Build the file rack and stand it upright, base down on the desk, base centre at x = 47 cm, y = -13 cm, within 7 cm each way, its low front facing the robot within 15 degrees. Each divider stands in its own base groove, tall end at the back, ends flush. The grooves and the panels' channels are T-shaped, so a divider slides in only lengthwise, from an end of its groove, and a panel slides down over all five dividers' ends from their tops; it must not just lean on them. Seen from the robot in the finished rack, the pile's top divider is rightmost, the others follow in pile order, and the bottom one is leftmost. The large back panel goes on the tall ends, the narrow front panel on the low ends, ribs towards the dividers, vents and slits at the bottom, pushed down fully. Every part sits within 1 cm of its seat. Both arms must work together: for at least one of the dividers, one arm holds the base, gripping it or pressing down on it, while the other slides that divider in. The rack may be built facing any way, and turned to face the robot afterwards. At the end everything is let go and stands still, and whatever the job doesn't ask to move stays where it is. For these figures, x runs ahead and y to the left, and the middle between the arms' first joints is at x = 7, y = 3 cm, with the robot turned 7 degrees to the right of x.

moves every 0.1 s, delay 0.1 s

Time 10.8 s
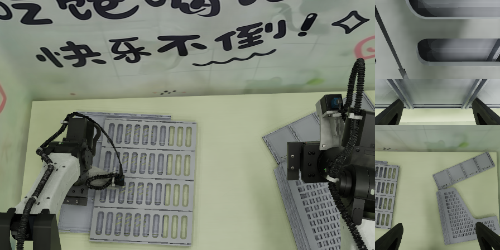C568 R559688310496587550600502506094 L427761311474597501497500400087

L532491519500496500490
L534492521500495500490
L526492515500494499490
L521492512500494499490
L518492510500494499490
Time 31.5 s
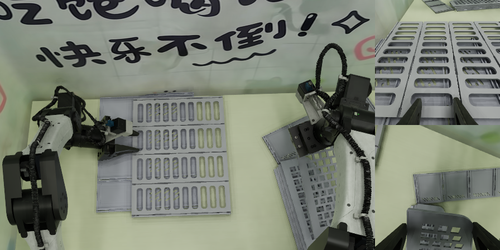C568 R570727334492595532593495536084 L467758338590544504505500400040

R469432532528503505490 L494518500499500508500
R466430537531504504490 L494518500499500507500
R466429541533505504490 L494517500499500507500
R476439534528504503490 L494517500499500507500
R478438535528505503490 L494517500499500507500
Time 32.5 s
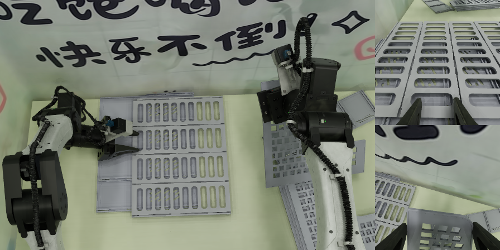C568 R549704352487573567595490529084 L467758338590544504505500400040

R476439536535507501490 L494517500499500507500
R471441536536506502490 L494517500499500507500
R475442534537507503490 L494517500499500507500
R479441534538508503490 L494517500499500507500
R481443531539508503490 L494517500500500507500
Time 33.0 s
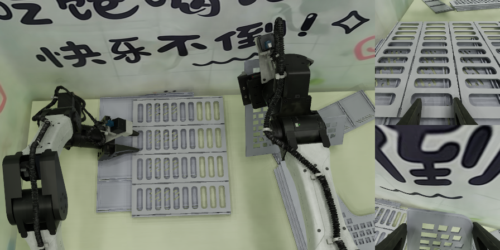C568 R539699362490555583596484523084 L467758338590544504505500400040

R482444529539507504490 L494518500499500508500
R485449525539506504490 L494518500499500508500
R488452522538505505490 L493517500499500507500
R491458518535504505490 L494517500499500507500
R493461514533503504490 L494517500499500507500
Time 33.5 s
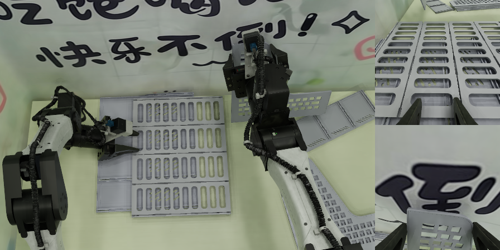C568 R533695370493529595597479514084 L467758338590544504505500400040

R494464509528503504490 L494517500499500507500
R495466506524502503490 L494517500499500507500
R495472503520502503490 L494517500499500507500
R496478501517502503490 L494518500499500508500
R496481501515501502490 L494518500499500508500
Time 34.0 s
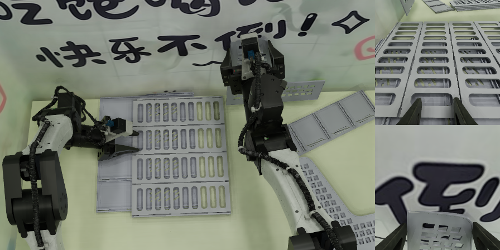C568 R532696373494514599598480509084 L467758338590544504505500400040

R495482501513501502490 L494517500499500507500
R495480501513501502490 L494517500499500507500
R495479500513501502490 L494517500499500507500
R495481500512501502490 L494517500499500507500
R495483500512501502490 L494517500499500507500
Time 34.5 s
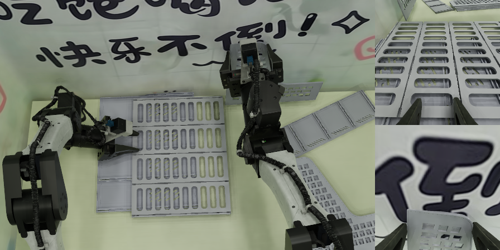C568 R532699373494512599598480508084 L467758338590544504505500400040

R495483500511501502490 L494517500499500507500
R495481500511501502490 L494518500499500508500
R495477500511501501490 L494518500499500508500
R495475500512501502490 L494517500499500507500
R495474500511501502490 L494517500499500507500
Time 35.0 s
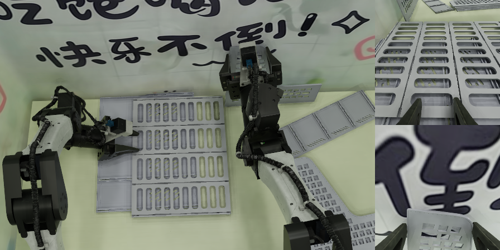C568 R532702373494511599598480508084 L467758338590544504505500400040

R495475500511501501490 L494517500499500507500
R495476500511501501490 L494517500499500507500
R496478500510501501490 L494517500499500507500
R499481500508501501490 L494517500499500507500
R500486500506500501490 L494517500499500508500
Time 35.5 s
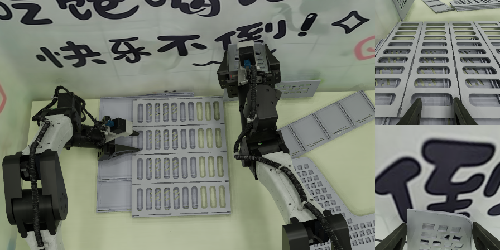C568 R531698373495506600598480506084 L467758338590544504505500400040

R500491500504500501490 L494518500499500508500
R500494500 L494518500499500507500
R500498500 L494517500499500507500
L494517500499500507500
L494517500499500507500
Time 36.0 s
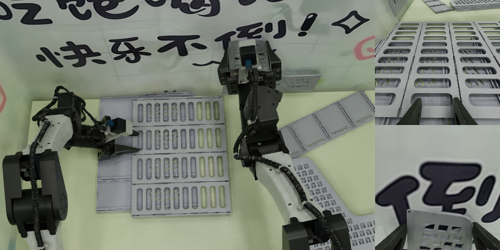C568 R531695373495501600598481505084 L467758338590544504505500400040

L494517500499500507500
R500504499 L494517500499500507500
R500507499 L494517500499500508500
R500509498 L493518500499500508500
R500510498499500501490 L494517500499500507500
R500510499 L494517500499500507500
R500509499 L494517500499500507500
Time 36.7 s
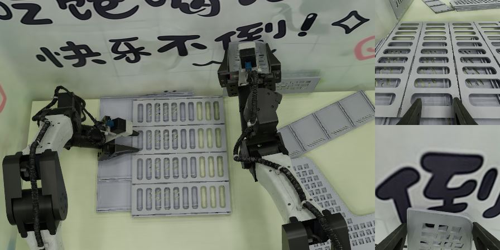C568 R531697373495502600598480505084 L467758338590544504505500400040

R500509499 L494517500499500507500
R500509498 L494517500499500507500
R500506499 L494517500499500507500
R499504499 L494518500499500508500
L494518500499500508500
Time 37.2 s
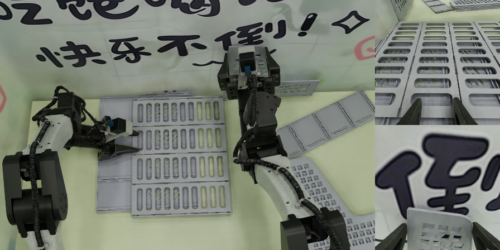C568 R531700372495502600598480505084 L467758338590544504505500400040

R500502500 L494517500499500507500
R500503500 L494517500499500507500
R500503500 L494517500499500507500
R500503500 L494517500499500507500
R500502500 L494517500499500507500
L494517500499500507500
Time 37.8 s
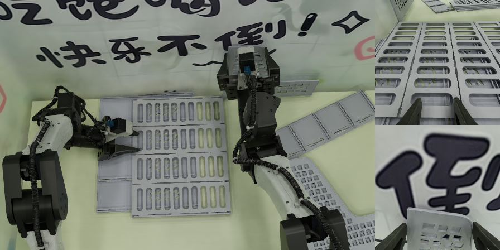C568 R531700372495502600598480505084 L467758338590544504505500400040

L494517500499500508500
L494518500499500508500
R495500500500499502490 L494517500499500507500
R490499501 L494517500499500507500
R486500501 L494517500499500507500
R485500501 L494517500499500507500
R488500502499500501490 L494517500499500507500
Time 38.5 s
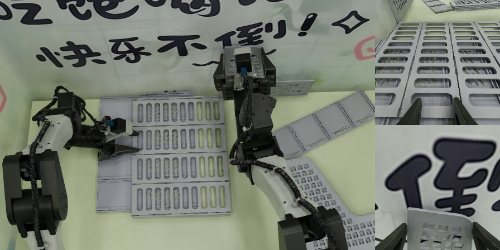C568 R528700372494501600598482506084 L467758338590544504505500400040

R491500502 L494517500499500507500
R492500503 L494517500499500508500
R491500503 L494518500499500508500
R490500504499500501490 L494517500499500508500
R492500504 L494517500499500507500
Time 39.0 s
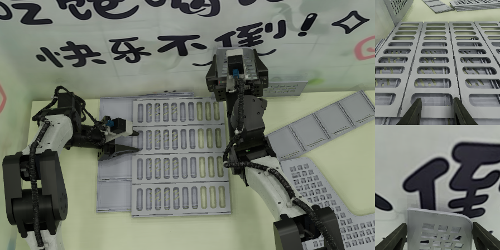C568 R525700371495500600598483505084 L467758338590544504505500400040

R495500504 L494517500499500507500
R498500504 L494517500499500507500
R498500505 L494517500499500507500
R498500505 L494517500500500507500
R498500505 L494517500499500507500
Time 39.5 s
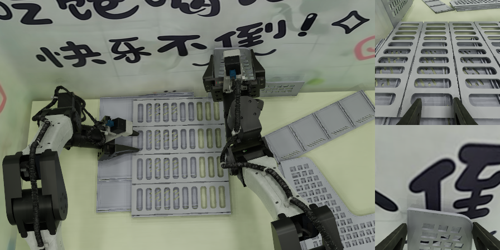C568 R523700371495499600598483505084 L467758338590544504505500400040

R499500504 L494517500499500507500
R499500502 L494517499499500507500
L494516499499500507500
L494516499499500507500
L494517499499500507500
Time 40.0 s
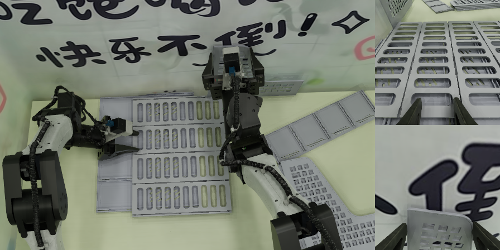C568 R523700372495501600599484505084 L467758338590544505505500400040

L494517499499500507500
L494517499499500507500
R494500501 L494516499499500507500
R488500502 L494516499499500507500
R483500502 L494517499499500507500
R482500501 L494517499499500507500
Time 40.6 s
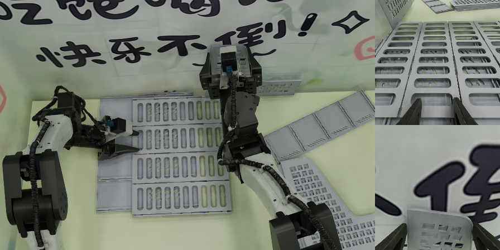C568 R520700372494501600598484506084 L467758338590544505505500400040

R484500501 L494517499499500507500
R486500501 L494517499499500507500
R486500500 L494517499499500507500
R486500500 L494517499499500507500
R486500500 L494516499499500507500
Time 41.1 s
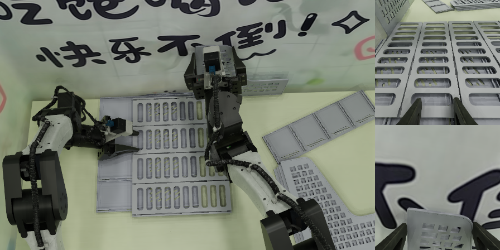C568 R512700372493501600598483507084 L467758338590544505505500400040

R488500501 L494517499499500507500
R491500501 L494516499499500507500
R495500501 L494516499499500507500
R496500501 L494516499499500507500
R495500500 L494517499499500507500
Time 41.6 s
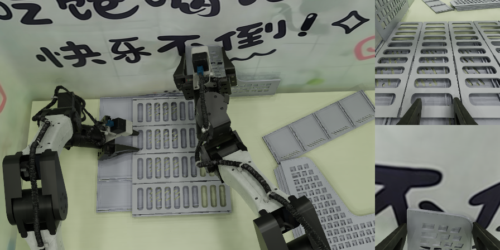C568 R508700372494501600598483507084 L467758338590544505505500400040

R493500500 L494516499499500507500
R492500500 L494516499499500507500
R495500501 L494516499499500507500
R498500501 L494516499499500507500
L494516499499500507500
